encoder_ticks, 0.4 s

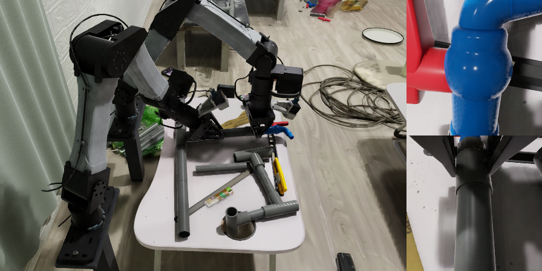R joints 63 115 53 9 45 42, 296 118 27, 82 6 -56, 8 -100 0, 27. L joints -11 124 93 -58 -2 -20, 404 129 30, 1 4 -100, 15 -99 -3, 33. Camera 275 -654 653, -3 77 -64, 100 4 0
2767,3354,2653,2152,2559,2527,27,1927,3458,3103,1382,2026,1822,33

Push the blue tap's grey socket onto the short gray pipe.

2772,3357,2642,2167,2590,2532,0,1919,3401,3016,1406,2032,1776,0
